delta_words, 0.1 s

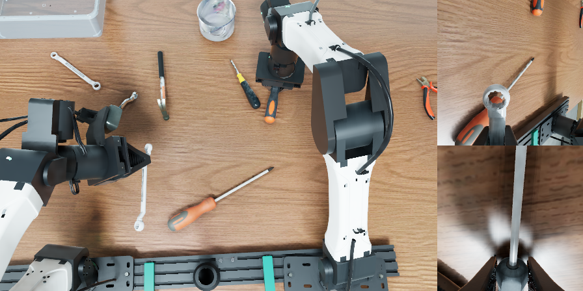R 122 825 446, -1 100 0, 99 1 -16, 24. L -151 687 220, 68 69 25, 71 -71 2, 10. Camera 841, -1 94 34, 100 2 0

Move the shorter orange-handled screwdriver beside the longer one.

R left 5 up 35 away 4 cw 1 close 24 L right 0 tipaway 0 close 10
